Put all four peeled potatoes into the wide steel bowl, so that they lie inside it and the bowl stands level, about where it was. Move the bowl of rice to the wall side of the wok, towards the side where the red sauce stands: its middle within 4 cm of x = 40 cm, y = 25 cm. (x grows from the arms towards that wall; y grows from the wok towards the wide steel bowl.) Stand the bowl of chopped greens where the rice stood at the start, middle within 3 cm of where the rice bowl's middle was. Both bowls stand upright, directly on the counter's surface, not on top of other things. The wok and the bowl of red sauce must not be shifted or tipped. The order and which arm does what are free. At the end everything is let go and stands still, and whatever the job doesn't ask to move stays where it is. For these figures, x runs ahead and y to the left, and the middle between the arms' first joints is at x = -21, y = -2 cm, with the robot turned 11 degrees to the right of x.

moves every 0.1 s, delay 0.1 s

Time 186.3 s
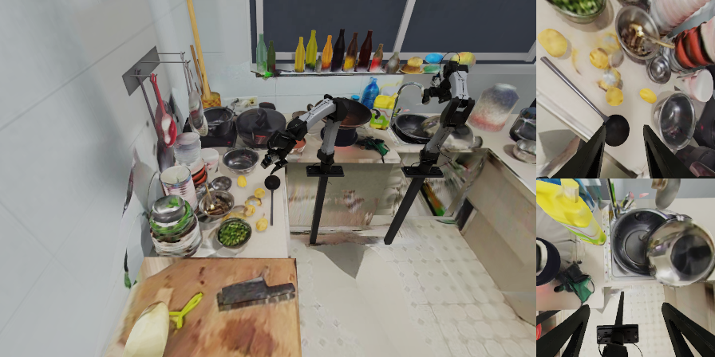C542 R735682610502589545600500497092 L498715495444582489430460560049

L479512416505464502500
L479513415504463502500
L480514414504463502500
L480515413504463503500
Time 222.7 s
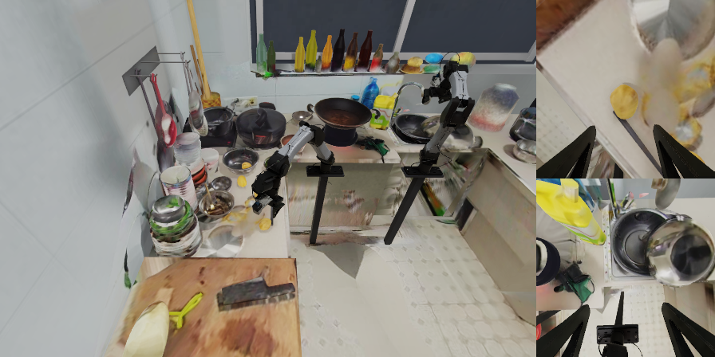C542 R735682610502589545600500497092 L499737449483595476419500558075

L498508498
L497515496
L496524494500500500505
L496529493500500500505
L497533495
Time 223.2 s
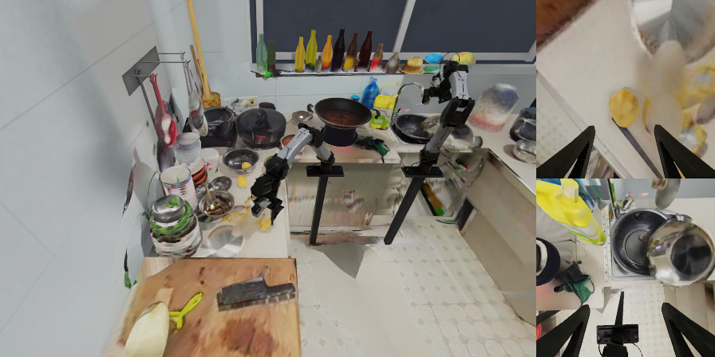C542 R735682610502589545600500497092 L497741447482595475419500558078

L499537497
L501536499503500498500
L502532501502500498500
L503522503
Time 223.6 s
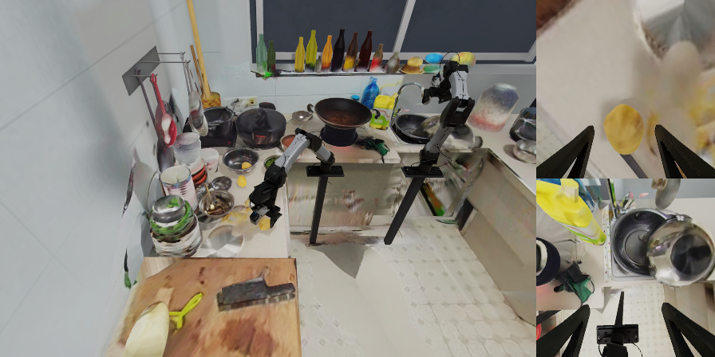C542 R735682610502589545600500497092 L495750444481595474418500558079

L503514505
L503509505
L503509504
L503509504
L503509504
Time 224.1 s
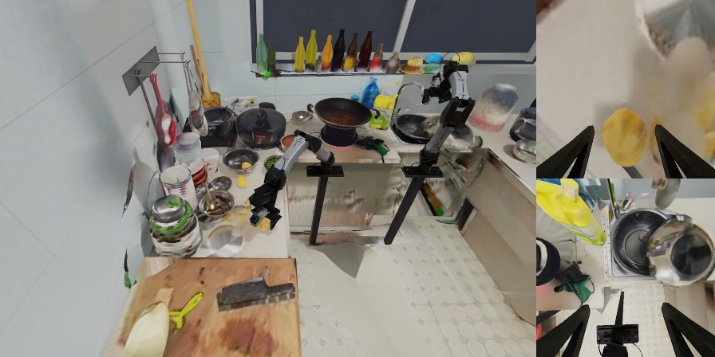C542 R735682610502589545600500497092 L495752444482595474418500558079

L503508504
L502505503
L501503502
L500501501
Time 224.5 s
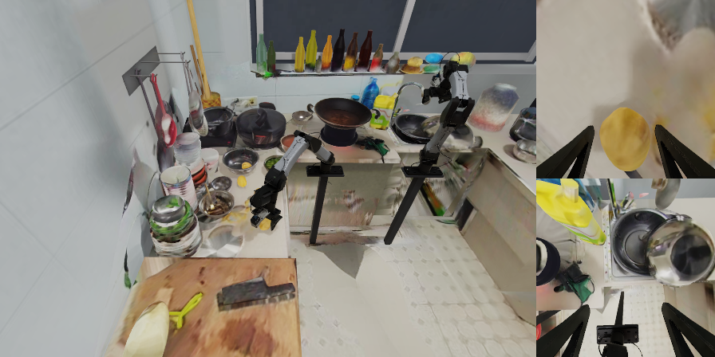C542 R735682610502589545600500497092 L496754445483595476418500558079

hold
hold
hold
L499499500500501500460
L499499500500501500460
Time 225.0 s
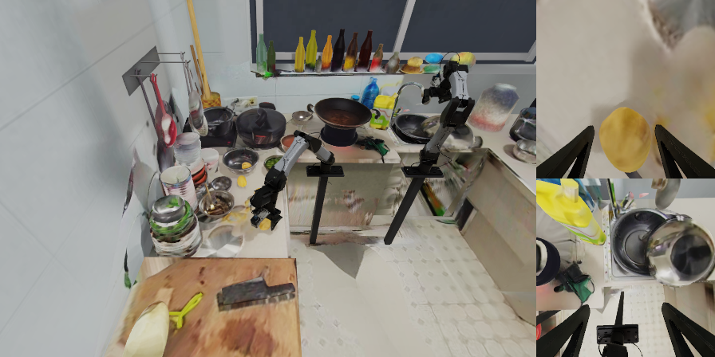C542 R735682610502589545600500497092 L496754445483595476418500558069

L499499500500501500460
L499499500500501500460
L499499500500501500460
L499499500500501500460
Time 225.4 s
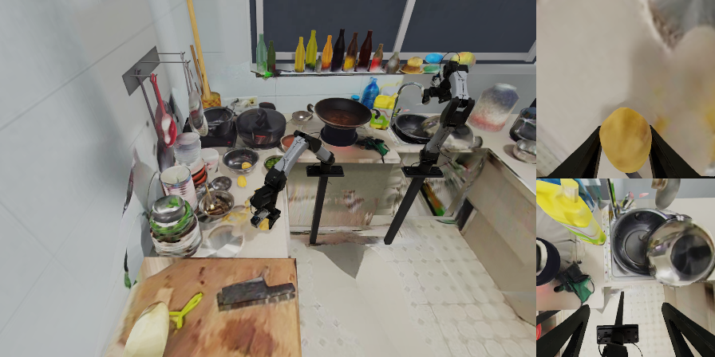C542 R735682610502589545600500497092 L496754445483595476418500558054

L499488500
L499477500
L493459513498500502490
L485443524495499505490
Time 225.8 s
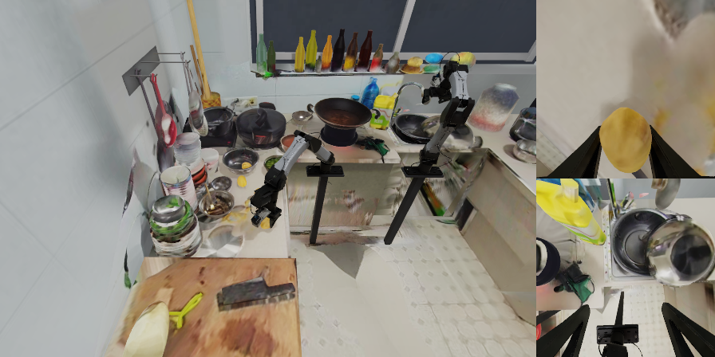C542 R735682610502589545600500497092 L498754447486597479419501558054

L480440545493498506490
L473438562490497509490
L473450572490495509490
L477464574491493508490
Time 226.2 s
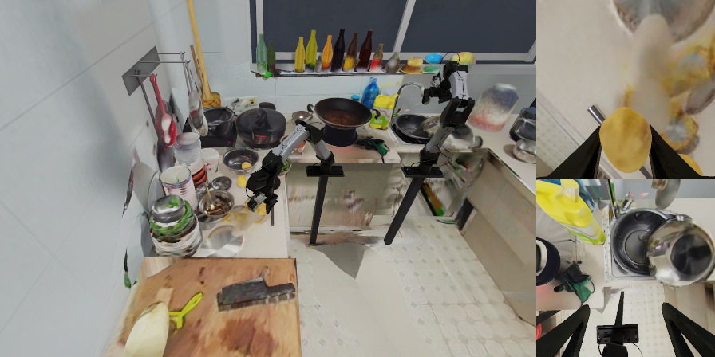C542 R735682610502589545600500497092 L492743462483596476420501560054

L482472572492491507490
L483472570492491507490
L482470568491490509490
L481468568490490510490
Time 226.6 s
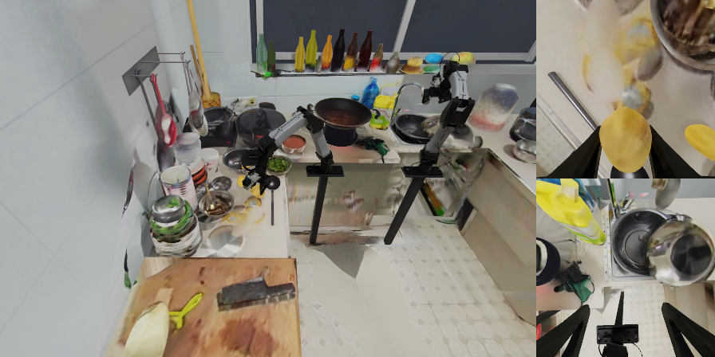C542 R735682610502589545600500497092 L485739489482594470420503560054

L482469568491489510490
L483470567491489510490
L484470566491488510490
L480467566491488512490
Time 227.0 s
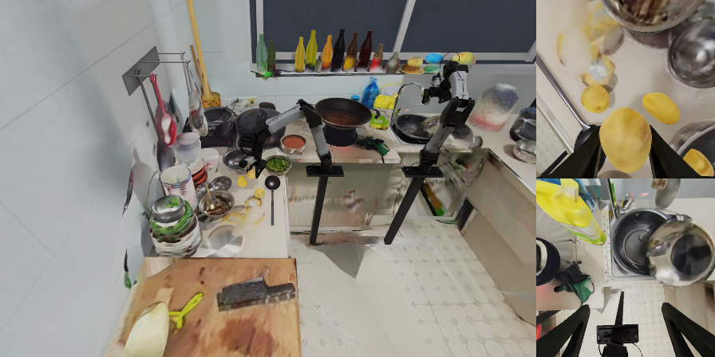C542 R735682610502589545600500497092 L479736515481591463419507558054

L474466565491488514490
L473473565491489513490
L475482566494489510490
L475485567496489509490
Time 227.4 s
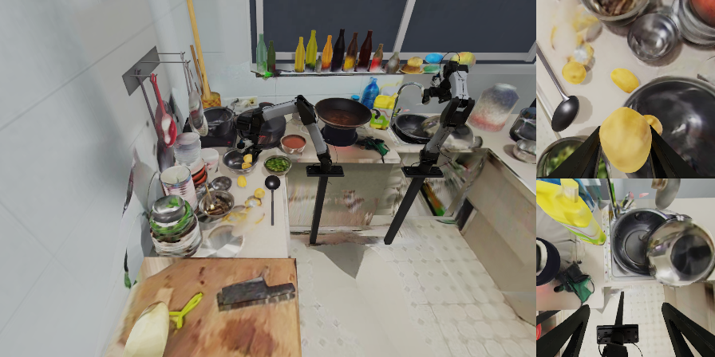C542 R735682610502589545600500497092 L473729540478587456417508556054

L476500560506489505490
L479516553516489501490
L487530537524491495490
L493538526530493490490
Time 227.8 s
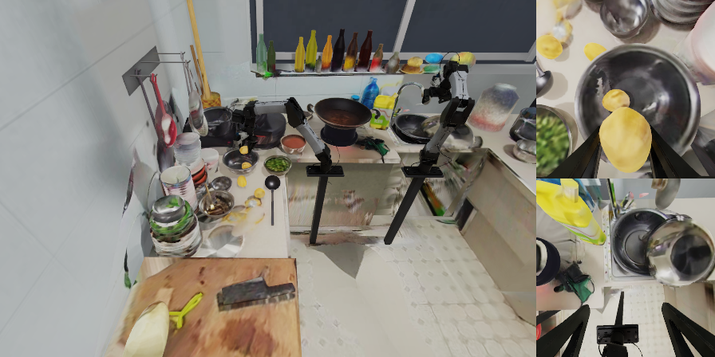C542 R735682610502589545600500497092 L466733560482589459414506551054

L498534516528495490490
L499528510525496491490
L499521509517498495490
L498519510511500499490
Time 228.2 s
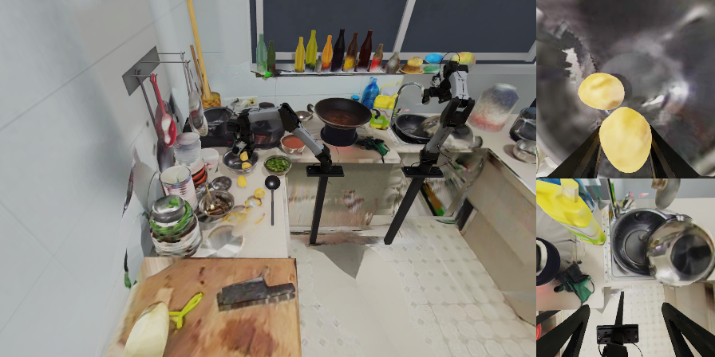C542 R735682610502589545600500497092 L466746563496598481411505546054

L500511508506501500490
L504506505503501499490
L502500503
L501499503
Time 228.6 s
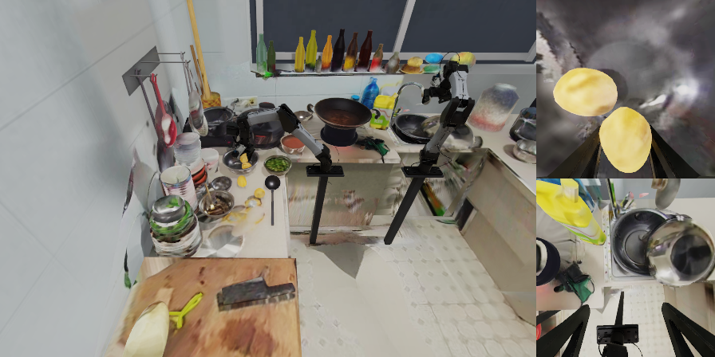C542 R735682610502589545600500497092 L465750565496599486412503547054

L501498502
L501498503
L501497502
L500496501
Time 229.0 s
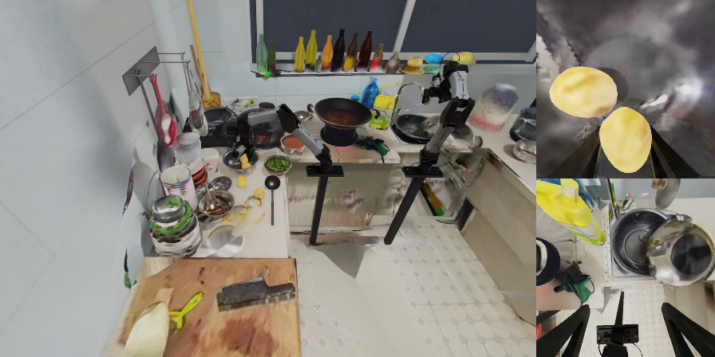C542 R735682610502589545600500497092 L466751565497599487412503547054

L499495501
L499495501
L499495501
L499495500
L499495500
L499495500500500501514
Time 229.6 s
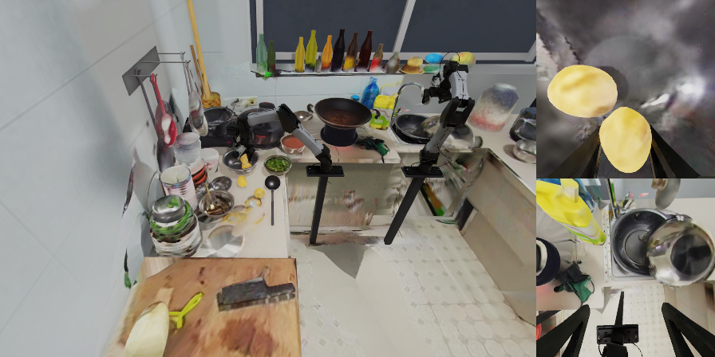C542 R735682610502589545600500497092 L466751565497599488412503547054

L499495500500500501514
L499495500500500501512
L499496500
L500498500
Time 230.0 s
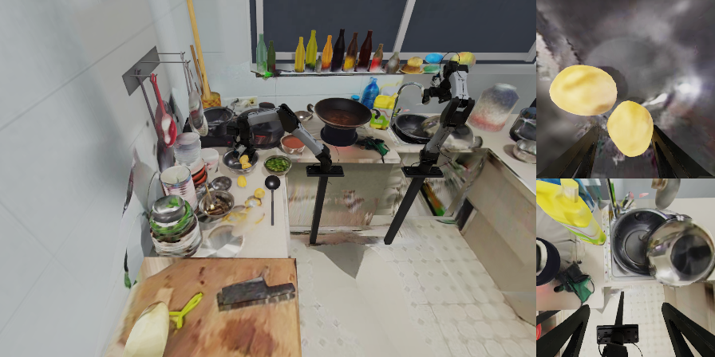C542 R735682610502589545600500497092 L466750565496599488412502547067

hold
L500489499
L500479499
L493466500492500506500
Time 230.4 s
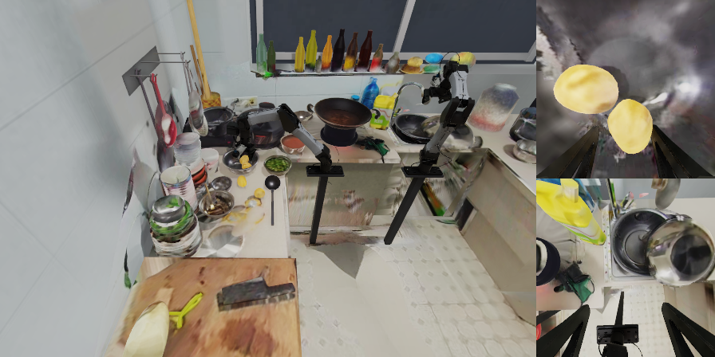C542 R735682610502589545600500497092 L466749565497599487412503547067

L488459501485500511500
L487452496476500515500
L487446494470500518500
L492444477468501520500
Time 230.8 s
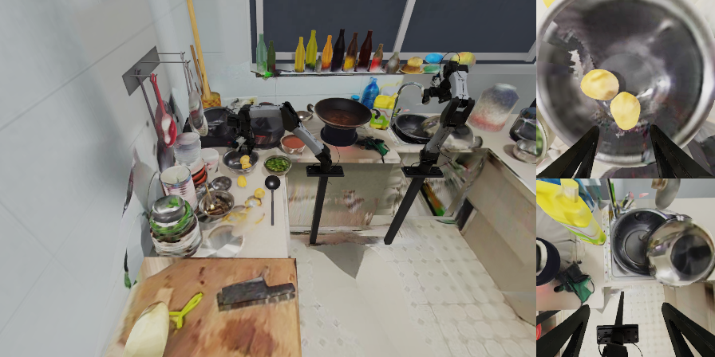C542 R735682610502589545600500497092 L465737566489596475413503549067

L496442461467502521500
L512459440477505514508
L523478427486508506508
L534499418494511495508
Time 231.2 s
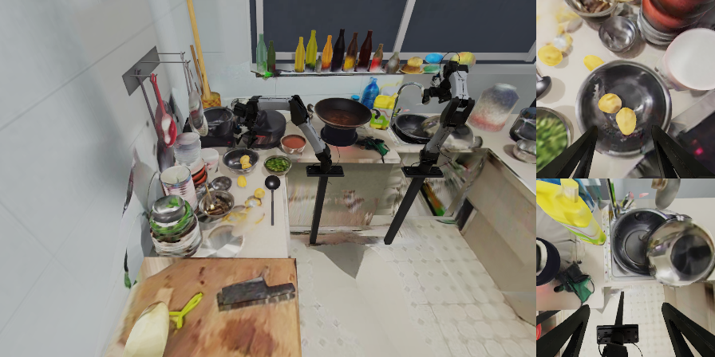C542 R735682610502589545600500497092 L465721557467583456415495553072

L537512418499513489505
L538521429504517486507
L538525437508520484505
L536525440510521485506
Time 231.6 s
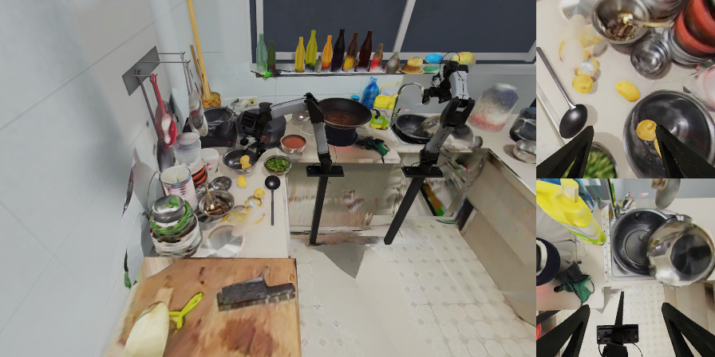C542 R735682610502589545600500497092 L477721528468585458418498558082

L534524442511522486505
L531529447511522487506
L529533451511522488500
L518536471508518492500
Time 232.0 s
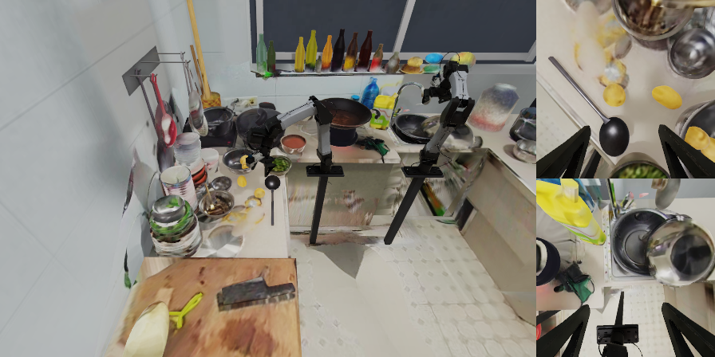C542 R735682610502589545600500497092 L490727505475592471426501567089

L508540487506515494500
L503535502505511495500
L502528505505507494500
L502521503504503495500
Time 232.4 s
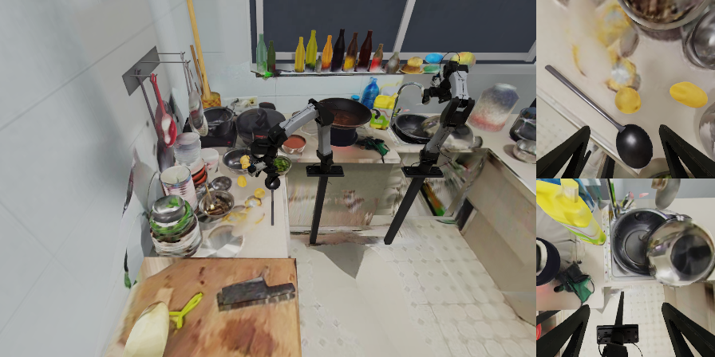C542 R735682610502589545600500497092 L493732498474594477435501576090

L501519501504502496500
L501519501504501496500
L501519500503500496500
L501515500502500497500
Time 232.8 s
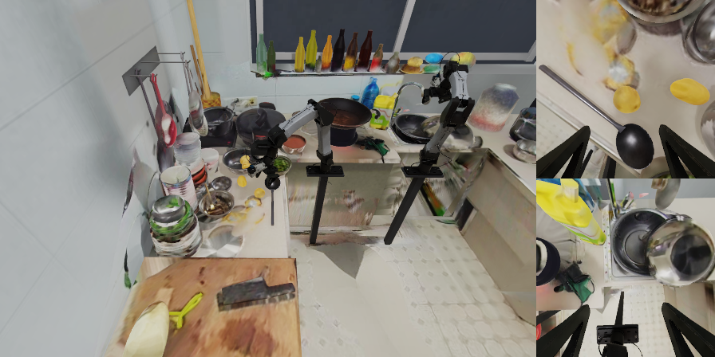C542 R735682610502589545600500497092 L493734499475595479436500577090

L501508500
L501504500
L500502500
hold
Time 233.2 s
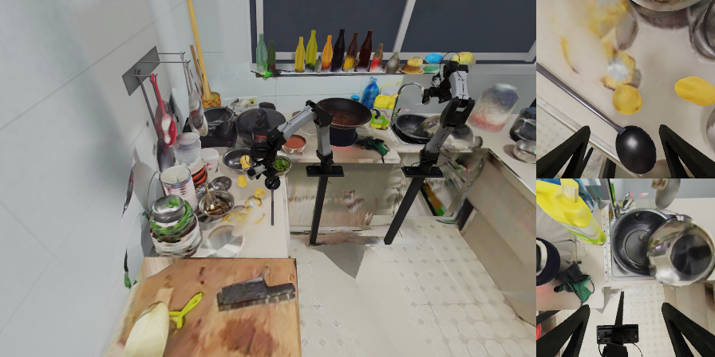C542 R735682610502589545600500497092 L493737499477595480436500577090

hold
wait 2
L498507499
L496515497
L495524497
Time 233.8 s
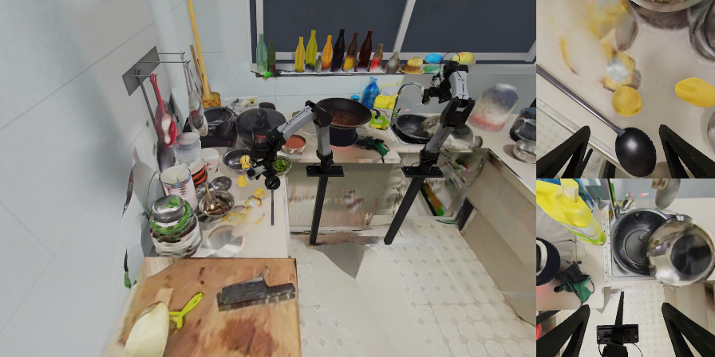C542 R735682610502589545600500497092 L492738499476595480436500577090

L495528496
L494529496
L494528495
L495524496
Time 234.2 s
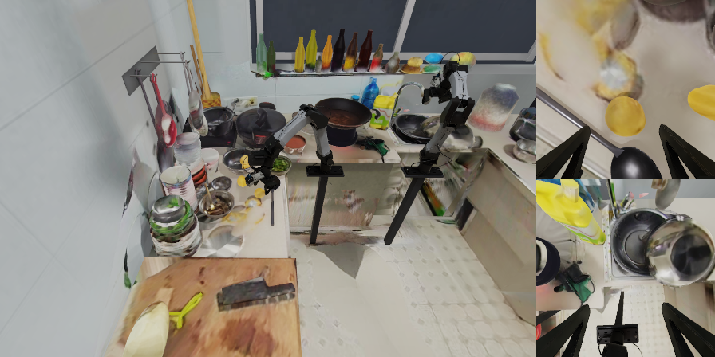C542 R735682610502589545600500497092 L489748497476595480436500577090

L496520496
L498511498
L499505499
hold
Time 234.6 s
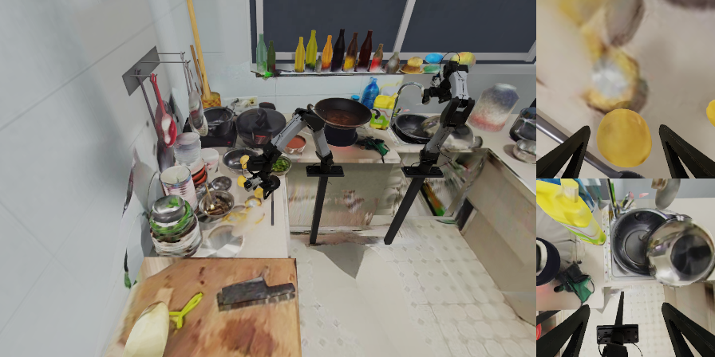C542 R735682610502589545600500497092 L488754496477595480436501577090

hold
hold
L500500499500500500460
L500500499500500500460
L500500499500500500460
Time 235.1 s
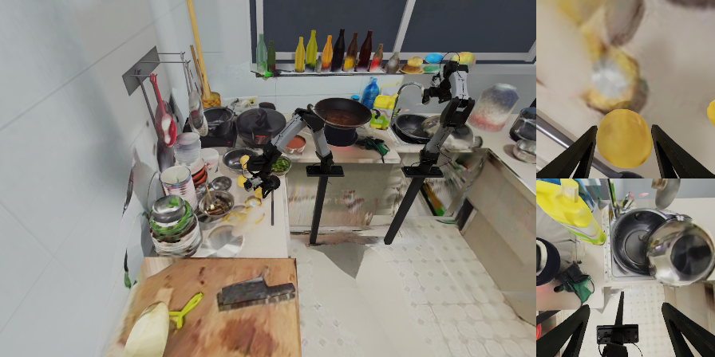C542 R735682610502589545600500497092 L488754496477595480436501577065

L500499500500500500460
L500499500500500500460
L500499500500500500460
L500488500
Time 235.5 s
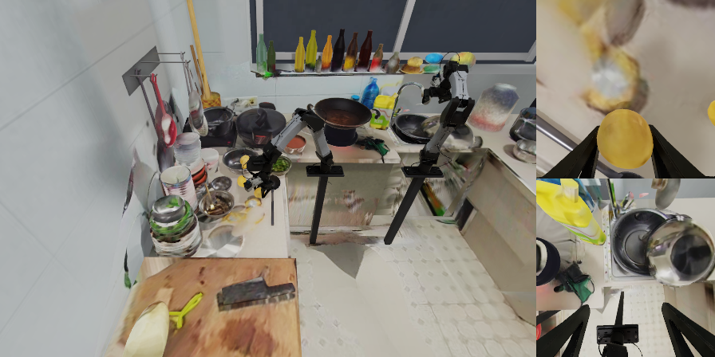C542 R735682610502589545600500497092 L488754496477595480436501577059

L499477500
L496453502500502501490
L489430502498503504490
L473417515496512509490
L462413529495521512490
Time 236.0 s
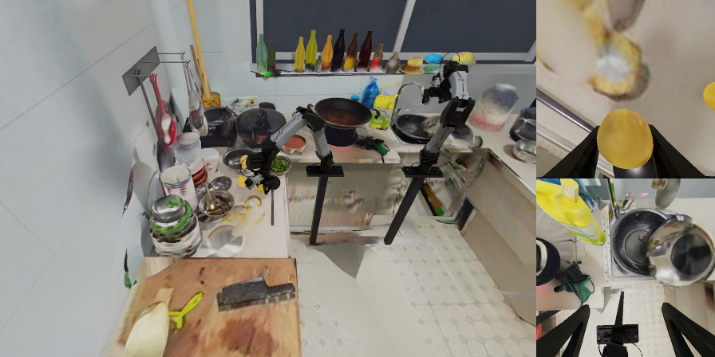C542 R735682610502589545600500497092 L491747498486598485438503578059

L457434548496530512490
L457455559497534510490
L461471563499536508490
L461476563499537508490
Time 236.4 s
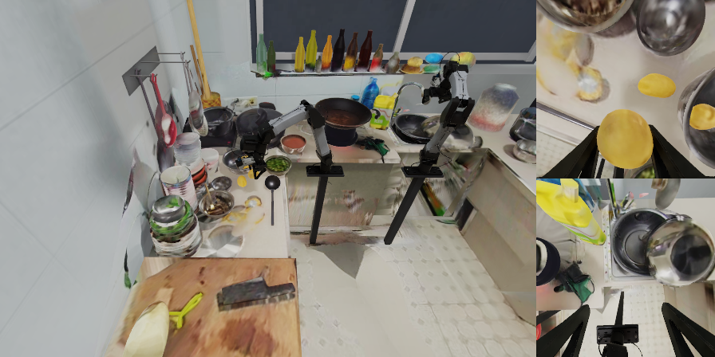C542 R735682610502589545600500497092 L480732512474596489462501592059

L460482563500537507490
L461489564500538505490
L462491565500538505490
L463489566501538505490
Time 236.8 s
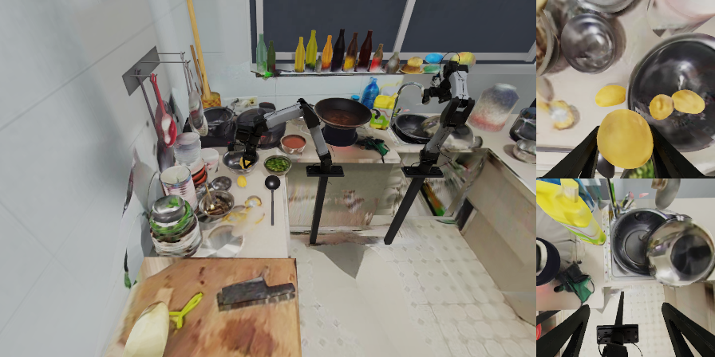C542 R735682610502589545600500497092 L468729531468595500499499600059

L463491567501538505490
L463495567501539505490
L468514562501535503490
L472531556500532501490
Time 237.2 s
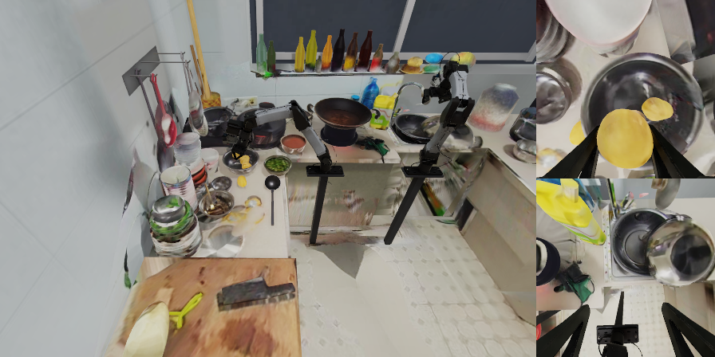C542 R735682610502589545600500497092 L456731550469594513536499593059

L483538538500522500490
L490536523499514500490
L495523512500507501490
L499519509500504501490
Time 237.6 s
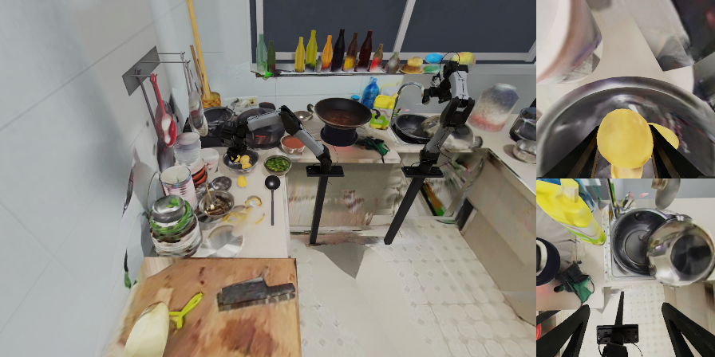C542 R735682610502589545600500497092 L451745560475595518555499584059

L502512509
L503507509
L502501509
L500499509
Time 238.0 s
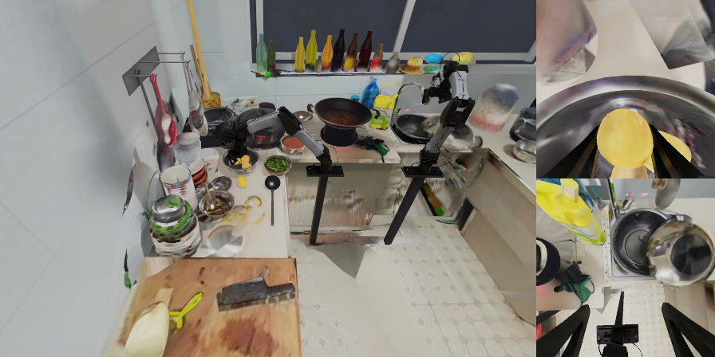C542 R735682610502589545600500497092 L451749560475595518556499583059

L501499509
L500499509
L501499508
L500499505
L500499502
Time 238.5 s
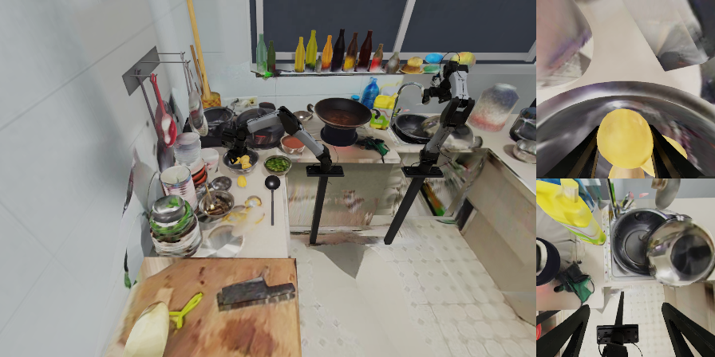C542 R735682610502589545600500497092 L451750562475595519557499582059

hold
hold
L500499500501500500514
L500499500501500500514
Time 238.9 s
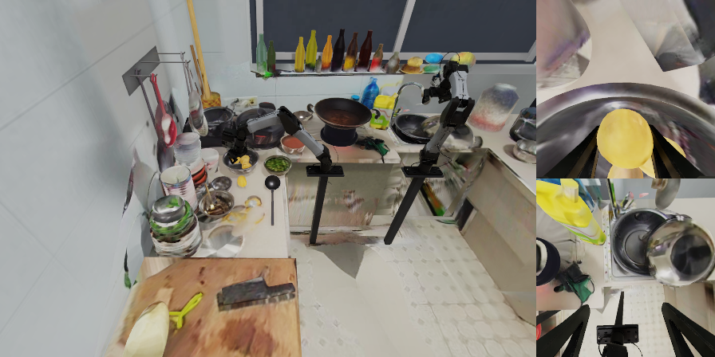C542 R735682610502589545600500497092 L451750562475595519557499582059

L500499500500500500513
hold
hold
hold
